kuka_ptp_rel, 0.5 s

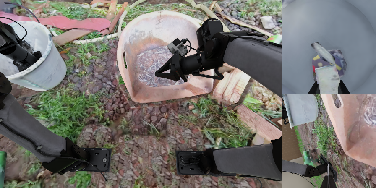R joints 6 95 64 -49 -58 13, 295 -48 185, 0 86 -51, -2 -51 -86, 1. L joints 33 124 93 -50 1 -1, 373 479 60, 13 9 -99, 56 -83 0, 27. Camera 55 4 598, 36 2 -93, 3 -100 -1

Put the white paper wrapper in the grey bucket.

R: PTP_REL {A1 0.04, A2 0.01, A3 0.11, A4 0.26, A5 0.01, A6 0.22}
R: GRIP(0.0)
L: GRIP(43.5)
